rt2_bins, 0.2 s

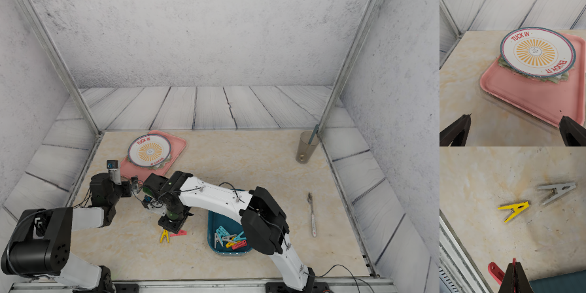R 184 97 103, -5 18 -98, 91 -39 -12, 4. L 390 326 89, 89 5 -45, 4 -100 -2, 93. Camera -153 -57 875, 67 0 -74, -1 -100 0

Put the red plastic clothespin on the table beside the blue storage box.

0 118 160 107 128 127 166 255 128 128 128 128 128 128 0
